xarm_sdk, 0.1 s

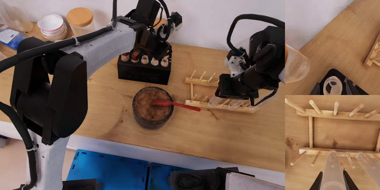R 273 -300 114, 23 -2 -97, -13 -99 -1, 29. L 475 -138 119, 34 -66 -67, -89 -46 0, 37. Camera 52 0 556, 46 -7 -89, -7 -100 4
right.set_servo_cartesian([272.9, -300.2, 114.1, -179.6, -13.5, -7.4])
right.set_gripper_position(269)
left.set_servo_cartesian([474.7, -137.9, 118.8, 179.7, -47.9, -62.2])
left.set_gripper_position(344)

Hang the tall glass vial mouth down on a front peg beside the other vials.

right.set_servo_cartesian([272.9, -300.2, 113.7, -179.6, -13.5, -7.4])
right.set_gripper_position(554)
left.set_gripper_position(281)
